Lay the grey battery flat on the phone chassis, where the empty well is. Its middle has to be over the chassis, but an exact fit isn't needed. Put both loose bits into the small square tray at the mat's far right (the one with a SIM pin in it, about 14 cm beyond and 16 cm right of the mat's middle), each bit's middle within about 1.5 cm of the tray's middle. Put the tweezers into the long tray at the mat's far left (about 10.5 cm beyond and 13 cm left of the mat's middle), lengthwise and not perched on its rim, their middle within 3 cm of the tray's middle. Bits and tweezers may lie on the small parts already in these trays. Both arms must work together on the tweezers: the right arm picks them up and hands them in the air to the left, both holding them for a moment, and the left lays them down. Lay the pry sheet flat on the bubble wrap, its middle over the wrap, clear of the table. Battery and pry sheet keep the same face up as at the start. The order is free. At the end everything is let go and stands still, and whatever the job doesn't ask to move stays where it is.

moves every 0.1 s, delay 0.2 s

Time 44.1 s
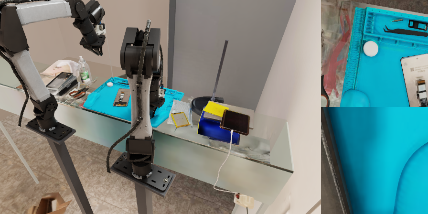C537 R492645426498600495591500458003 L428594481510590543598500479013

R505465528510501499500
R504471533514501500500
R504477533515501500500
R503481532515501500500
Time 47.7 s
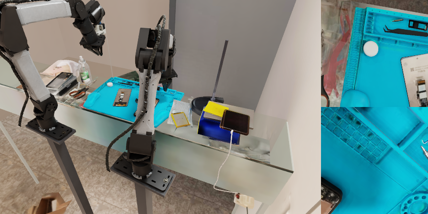C537 R509633469502599511586492550003 L428594481510590543598500479013

R516511522500457494500
R513513520501464494500
R512515521502469494500
R508521513500477496500
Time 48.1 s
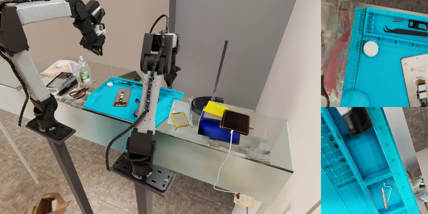C537 R513634477503599516562486577003 L428594481510590543598500479013

R506526506499485497500
R504527499497491499500
R503526496497495500500
R502525494496498500500
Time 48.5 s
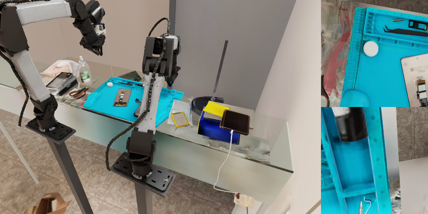C537 R514637481504598517546483587003 L428594481510590543598500479013

R502525492495499501500
R502521493496500501500
R502519494496500501500
R502517493496500501500
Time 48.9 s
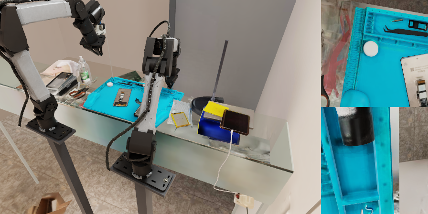C537 R514640480503599516544484588003 L428594481510590543598500479013

R502516494497500501500
R503516494497500501500
R502516494497501501500
R502512495
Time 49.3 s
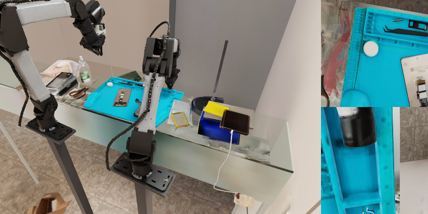C537 R514641480503599516544484588003 L428594481510590543598500479013

R501509497
R499504499
hold
hold
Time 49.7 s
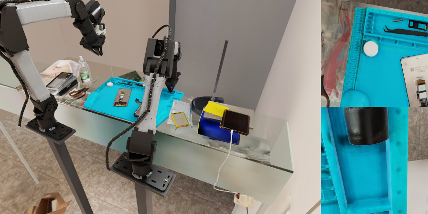C537 R515644479503599514545486588003 L428594481510590543598500479013

R499500500500500500514
R499500500500500500507
hold
hold
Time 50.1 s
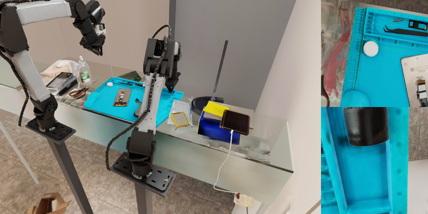C537 R515644479503599514545486588012 L428594481510590543598500479013

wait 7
R500489500
R500479500
R503468485499509501500
R505460470498519503500
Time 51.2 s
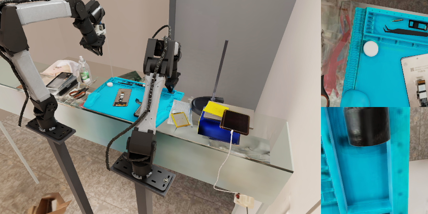C537 R515643478503599513545487588010 L428594481510590543598500479013

R508462448496529505500
R512460437497537505500
R514463433498540504500
R513470434499541503500
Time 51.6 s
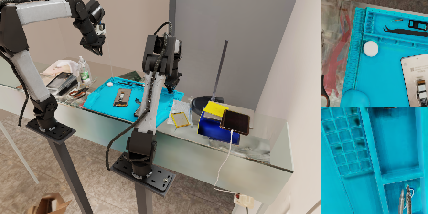C537 R516638465501600506562495578010 L428594482510590543598500479013

R512476434499539502500
R512480434499538501500
R513479438501532500500
R512479442502527499500
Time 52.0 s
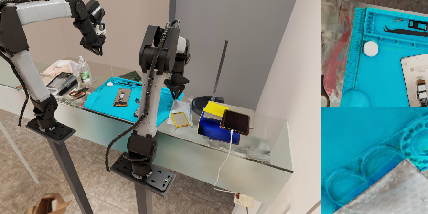C537 R520633441499600498587502549010 L428594482510590543598500479013

R510481456503518498500
R508483468503511498500
R505487485503505498500
R503490494502502499500
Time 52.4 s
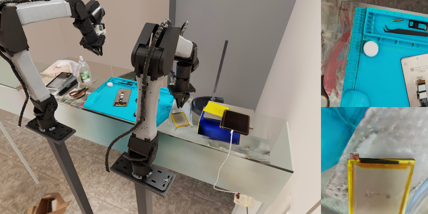C537 R523630423499600497596502528010 L428594482510590543598500479013

R502491499
R502491499
R502491499
R502491499
R501491499
R501492500
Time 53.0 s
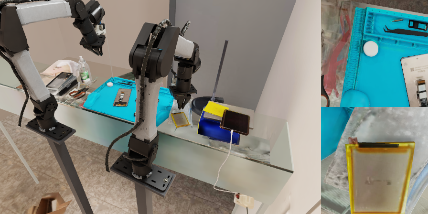C537 R524629422499600498596502526010 L428594482510590543598500479013

R500495500
R500498500
hold
R501499501
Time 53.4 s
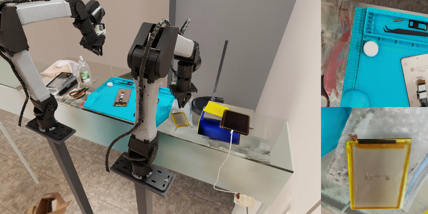C537 R524627422499600499596501526010 L428594482510590543598500479013

R501499501
R501499502
R501499502
hold
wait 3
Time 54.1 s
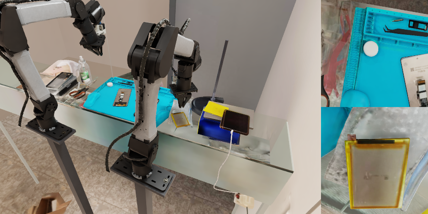C537 R524627422500600499597501526010 L428594482510590543598500479013

R500500500500500500540
R500500500500500500540
R500500500500500500540
R500500500500500500526
R500500500500500500517
